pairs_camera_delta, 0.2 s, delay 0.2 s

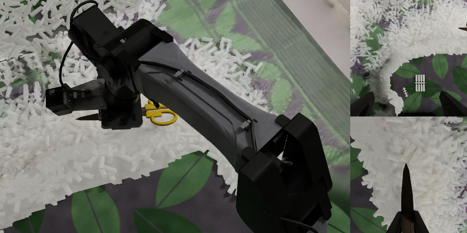R -109 -5 767, -24 33 91, -12 -94 30, 17. L -311 108 509, -11 4 99, 96 -24 12, 92. Camera 807, 0 -46 -89

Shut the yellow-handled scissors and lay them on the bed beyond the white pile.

R: position x=+73 y=-22 z=-10 rotation rx=-4.2 ry=+5.7 rz=+12.1 grip=-17
